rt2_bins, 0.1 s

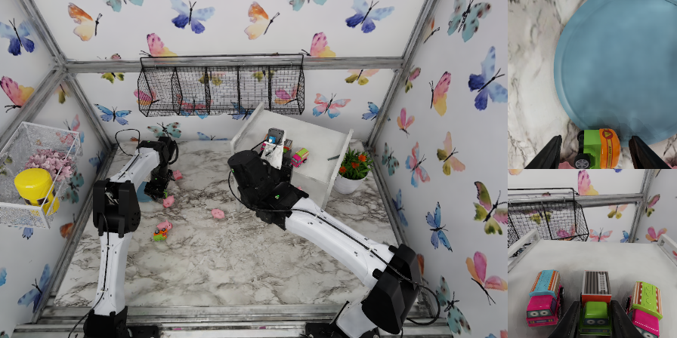R 371 -142 357, 89 -42 -18, -42 -91 4, 28. L 485 294 27, 4 28 -96, 99 -15 0, 63. Camera -122 -61 893, 63 -1 -77, -1 -100 0

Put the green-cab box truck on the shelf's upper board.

0 128 128 127 128 128 128 185 128 128 128 128 128 128 73
